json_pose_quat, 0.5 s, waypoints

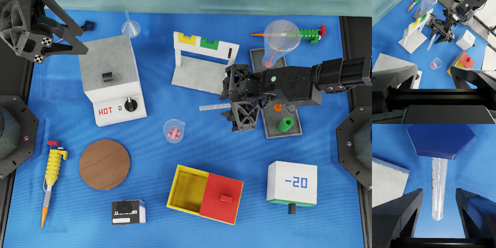R 98 -96 24, 12 30 -95, -98 -12 -16, 32. L 106 187 319, 2 -75 -67, -82 -39 41, 51. Camera -180 4 819, 27 0 -96, 3 -100 1
{"right": {"position": [0.098, -0.096, 0.024], "rotation": [0.155, -0.748, 0.643, 0.052], "gripper": 0.032}, "left": {"position": [0.106, 0.187, 0.319], "rotation": [0.357, 0.810, -0.420, 0.198], "gripper": 0.051}}

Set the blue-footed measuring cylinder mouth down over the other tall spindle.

{"right": {"position": [0.098, -0.093, 0.018], "gripper": 0.031}, "left": {"position": [0.106, 0.187, 0.320], "rotation": [0.357, 0.811, -0.420, 0.197], "gripper": 0.052}}
